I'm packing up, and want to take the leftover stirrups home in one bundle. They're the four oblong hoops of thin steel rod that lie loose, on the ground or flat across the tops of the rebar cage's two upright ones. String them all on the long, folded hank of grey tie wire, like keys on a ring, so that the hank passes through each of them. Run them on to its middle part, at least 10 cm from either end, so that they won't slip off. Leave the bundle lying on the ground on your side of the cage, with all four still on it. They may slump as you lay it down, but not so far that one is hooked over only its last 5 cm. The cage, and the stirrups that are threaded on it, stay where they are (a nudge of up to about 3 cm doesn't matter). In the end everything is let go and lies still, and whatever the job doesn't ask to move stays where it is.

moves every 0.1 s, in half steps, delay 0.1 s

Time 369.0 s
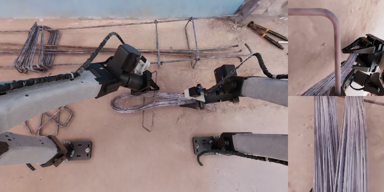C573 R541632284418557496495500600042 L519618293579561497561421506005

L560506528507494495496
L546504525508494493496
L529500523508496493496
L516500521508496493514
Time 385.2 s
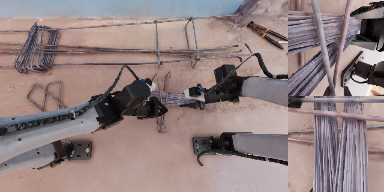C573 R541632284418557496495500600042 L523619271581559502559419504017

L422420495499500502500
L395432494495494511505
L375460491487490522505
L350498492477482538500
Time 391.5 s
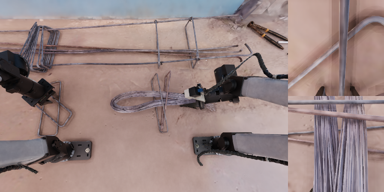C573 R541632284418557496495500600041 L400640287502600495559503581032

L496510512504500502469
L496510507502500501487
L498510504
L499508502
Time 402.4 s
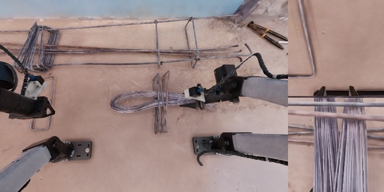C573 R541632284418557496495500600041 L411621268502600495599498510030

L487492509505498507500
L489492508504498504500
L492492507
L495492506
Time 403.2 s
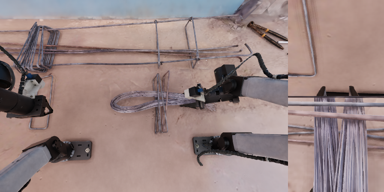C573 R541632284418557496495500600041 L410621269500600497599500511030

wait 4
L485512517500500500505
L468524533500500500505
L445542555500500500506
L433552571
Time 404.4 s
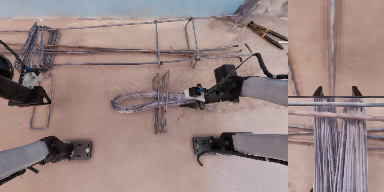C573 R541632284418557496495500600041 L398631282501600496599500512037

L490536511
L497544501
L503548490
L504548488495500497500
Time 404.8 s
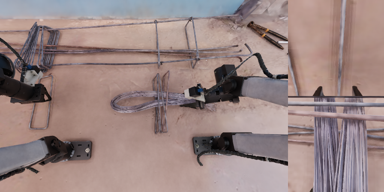C573 R541632284418557496495500600041 L396633284499600500599501511037

L503542490
L503540490
L504532487495500497500
L505526485495500497500
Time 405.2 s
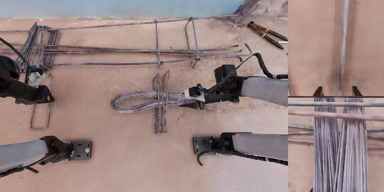C573 R541632284418557496495500600041 L396638285499600500599501511037

L505520485495500497500
L506520483493500496500
L507520481493500496500
L507520481493500496500
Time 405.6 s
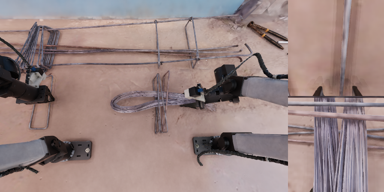C573 R541632284418557496495500600041 L396638285498600500599502511037

L508516484493500496500
L504508491
L503506495
L503506495
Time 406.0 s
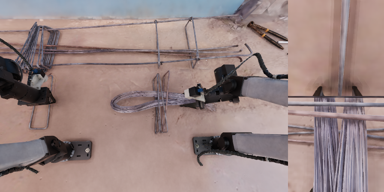C573 R541632284418557496495500600041 L396640284499600499599501511037

L503506495
L503506495
L503506495
L503506495
L503506495
L503506495
L503506495
L503506495
L503506495496500498464
L503506495496500498464
L500500496497500501484
L500500496
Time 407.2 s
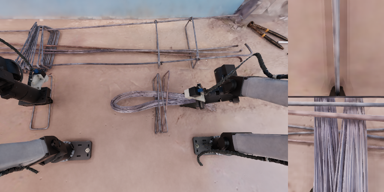C573 R541632284418557496495500600041 L397640284501600499599499511005

L500500496
L499500497
L501476489
L504454482
L511420474
L517388471
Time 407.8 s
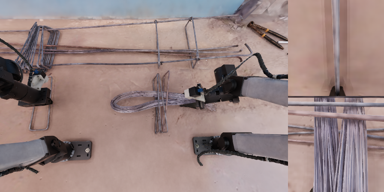C573 R541632284418557496495500600041 L398639282501600496599499511005

L536370487504500496497
L559370494504500488497
L596388501501500476497
L624402506501500467497
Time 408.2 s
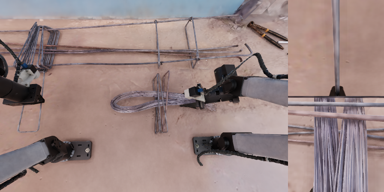C573 R541632284418557496495500600041 L403621281503600498600497508005

L638408511502498461497
L640404515503494459497
L641406517505492455497
L644410516505492453497
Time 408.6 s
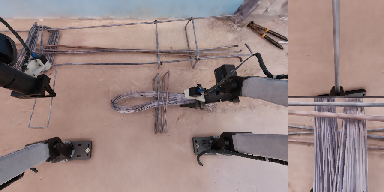C573 R541632284418557496495500600041 L423610285519598497598481504005

L646446499504492444497
L645478488503494436497
L620524471504494435497
L600552465509496437497
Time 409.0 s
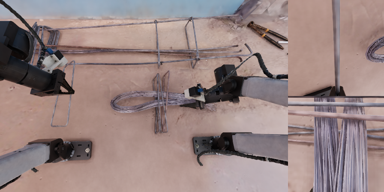C573 R541632284418557496495500600041 L443610282542590494591458506005

L573548479513496446497
L557530497521498454497
L541498521523498467497
L529480526523500476497
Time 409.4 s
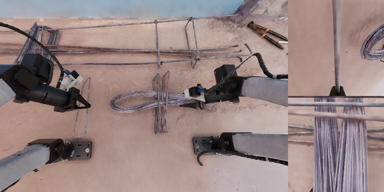C573 R541632284418557496495500600041 L450621275558581493581442510005

L521470526520500483497
L515470519516500486497
L513472513513500488497
L513472511513500488497
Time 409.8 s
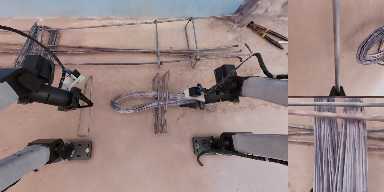C573 R541632284418557496495500600041 L451621277561579497579439507005

L512476508511500492497
L508482506507500495497
L504490504
L503496504
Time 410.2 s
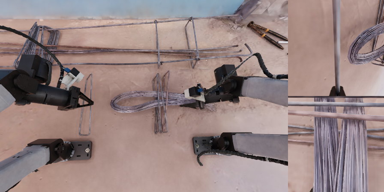C573 R541632284418557496495500600041 L453618278564577500577436505005

L500498504
L500498504
L500498504
hold
hold
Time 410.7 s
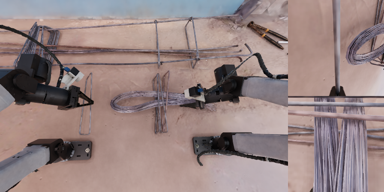C573 R541632284418557496495500600041 L453618278564577501576436504005

hold
hold
L519502503500500487497
L540502505500500473497
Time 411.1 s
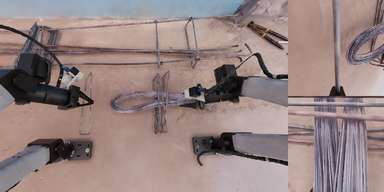C573 R541632284418557496495500600041 L453617279565576501576435505005

L564504505500500460497
L579508499498502450497
L582504501498500454497
L584498506499498462497
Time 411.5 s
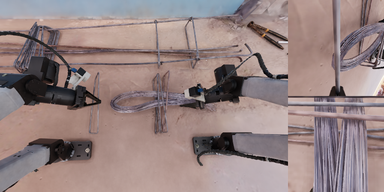C573 R541632284418557496495500600041 L461618279576565500565424504005

L586494512502498474497
L583492513502496483497
L581490516503494490497
L580490520503492495497
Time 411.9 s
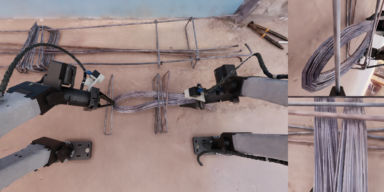C573 R541632284418557496495500600041 L477618278583556496556417504005

L582490523504490502497
L588494526504488506497
L591492532504486509497
L595484543509486509497
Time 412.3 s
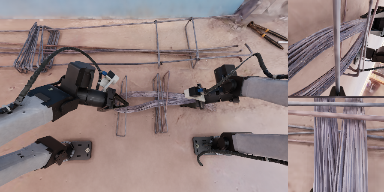C573 R541632284418557496495500600041 L489618277582557494557418504005

L588482547511484505497
L583486544510484503497
L571496538508486502497
L563500536508488502497
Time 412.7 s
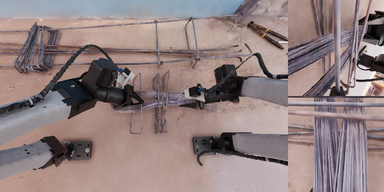C573 R541632284418557496495500600041 L504617279579561495561421505005

L558498536510490498497
L555496532511490496497
L540494527511492496497
L524492523511492496497
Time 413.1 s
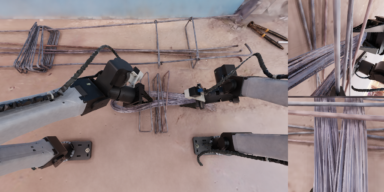C573 R541632284418557496495500600041 L511618281578562496562422506005

L512490524511492496514
L509492522511494496513
L510492521511496496510
L509492518511496496500
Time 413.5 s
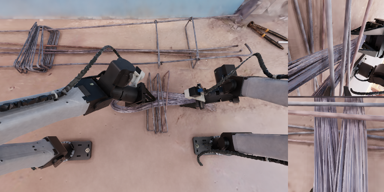C573 R541632284418557496495500600041 L512618282578562498562422507016

L508494515508496497500
L503502508
L499506502
L498508499
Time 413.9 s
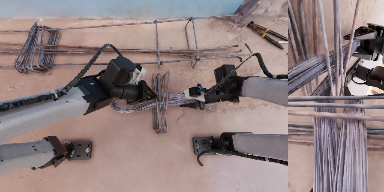C573 R541632284418557496495500600041 L513616284580560502560420504016

L496506498
L497506496
L497504496
L497504496
L497504496
L497504496
L497504496
L497504496
L497504496
L497504496
L497504496
L484486496
L469468495
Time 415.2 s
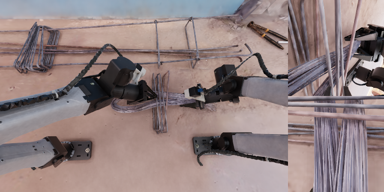C573 R541632284418557496495500600041 L513617284579561502561421505016

L448442496
L435412496
R504506500499500497490 L421404496504504500508
R509510500499500493490 L414406493503506504508
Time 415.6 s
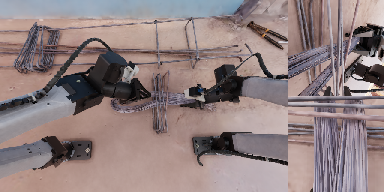C573 R541632284418557496495500600041 L506610284578562503562422507018

R513516500499500488490 L401418488501508512512
R518520500499500484490 L386432481497508519508
R522526500501500480490 L377440474497508523512
R524528501500500478490 L371444467495510527509
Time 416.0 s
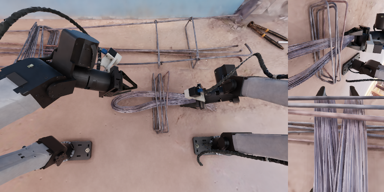C573 R542632284419559496495500600041 L489596287574566506566425507035

R525530499499500475490 L371444462494512526513
R527532500500498473490 L373444459494512526508
R527532500500500473490 L395456456494514521508
R527530500501500476490 L419468452492514516500
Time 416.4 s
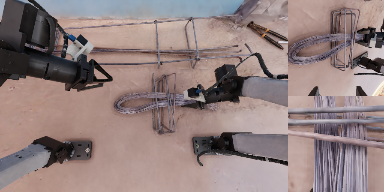C573 R544635284424564496495500600041 L469586287566575507575434507048

R522524500501500480490 L454486457492514512500
R521522502500500482490 L476494468492512507500
R520522501500500482528 L490496479496508504500
R520522501500500482528 L493494487
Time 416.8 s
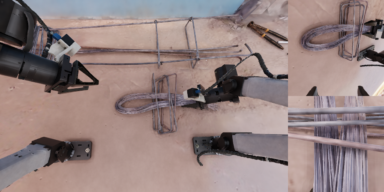C573 R544635284424565496495500600042 L464585283563578501577437506050

R520522501500500482525 L495490493
R522524500501500480500 L494490495
R522524500499500479500 L495490497
R522522500501500480500 L496494498
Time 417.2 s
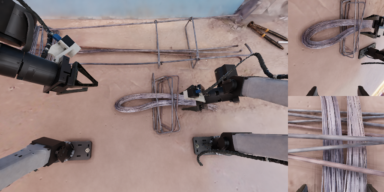C573 R544635284424565496495500600068 L464584282562578499578438505050

R521522499500498482500
R516518499501498485500
R512514499499500488500
R507510499499500493500
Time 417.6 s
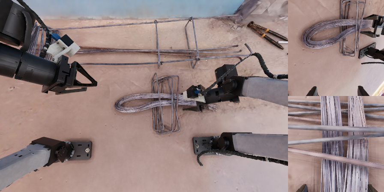C573 R546637284428569496495500600068 L463584282562578499578438505050

R504504500
hold
hold
hold
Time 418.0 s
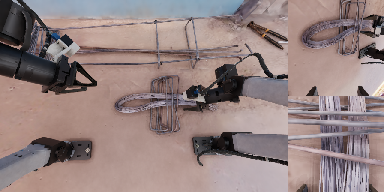C573 R547637284429570497495500600068 L463584282562578500578438505050

hold
R512486499499500493509
R523468498500500487509
R530448497500500482515
R530434495498498481511
R522418487494498477509
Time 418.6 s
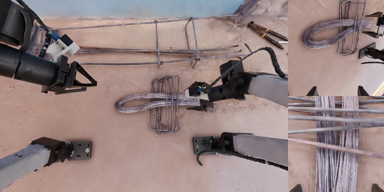C573 R551631287435576500496496600086 L463584282562578500578438505050

R518406478491498473500
R509384473489500468500
R502370470487502464500
R499390466485504468500
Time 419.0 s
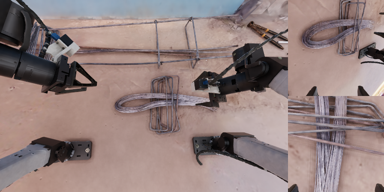C573 R553613289448585503493492599089 L463584282562578500578438505050

R505414464483508471500
R508460462480508481500
R507486468483508489500
R503498477487506496500
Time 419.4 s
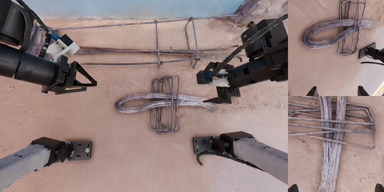C573 R553602287458591500494497600089 L463584282562578500578438505050

R499500484492504498500
R496498491
R495496493
R494496495
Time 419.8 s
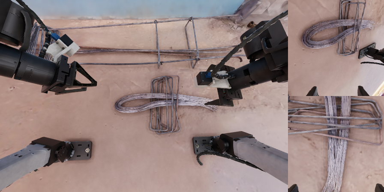C573 R554603285460592498495501600089 L463584282562578500578438505050

R495496497
R496496500
R496496500
R497496501
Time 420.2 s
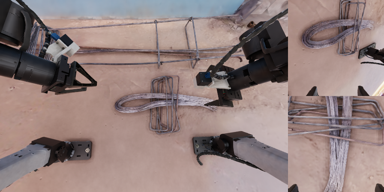C573 R554603285460592497496502600089 L463584282562578500578438505050

R497496501
R497498501
hold
hold
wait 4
